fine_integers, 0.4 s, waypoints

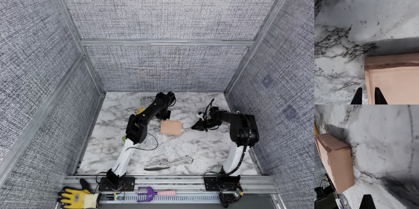R 352 -193 29, 5 78 -62, -7 -61 -79, 0. L 400 32 71, 7 1 -100, -23 -97 -3, 16. Camera -124 72 881, 64 0 -77, 0 -100 0
35207,-19253,2892,-22338,1108,-212,0,40009,3213,7089,-30969,3653,-1033,1609

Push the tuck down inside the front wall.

35211,-19244,2894,-22338,1108,-211,0,39831,3518,6322,-31140,3808,-421,1630
